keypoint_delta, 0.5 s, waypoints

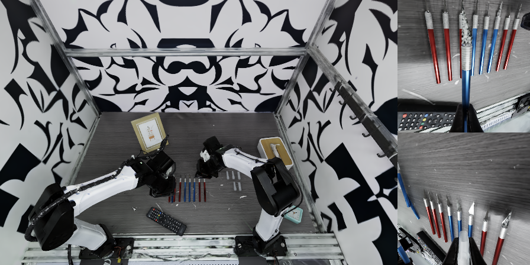R 6 829 405, -53 85 -1, 85 53 -1, 11. L -106 795 307, 36 93 1, 93 -36 2, 7. Camera 885, 1 78 63, 100 -1 0

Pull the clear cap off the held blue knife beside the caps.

R547486480572539500560517500 L490517522415525496425507496
